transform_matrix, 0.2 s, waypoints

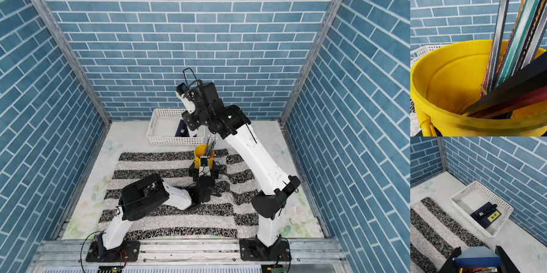R 388 -4 402, 71 46 -54, 63 -76 18, 41. L 360 -57 100, 100 0 -10, 0 -100 -2, 91. Camera -125 -60 871, 65 0 -76, 0 -100 0
right matrix: 0.326 0.627 0.707 0.388 0.464 -0.758 0.458 -0.004 0.823 0.179 -0.538 0.402; gripper: 0.041
left matrix: 0.098 -0.005 0.995 0.360 -0.018 -1.000 -0.003 -0.057 0.995 -0.018 -0.098 0.100; gripper: 0.091

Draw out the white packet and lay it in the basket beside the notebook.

right matrix: 0.321 0.619 0.717 0.388 0.458 -0.764 0.454 -0.004 0.829 0.183 -0.529 0.402; gripper: 0.031
left matrix: 0.096 0.005 0.995 0.334 -0.017 -1.000 0.007 -0.008 0.995 -0.018 -0.096 0.101; gripper: 0.070
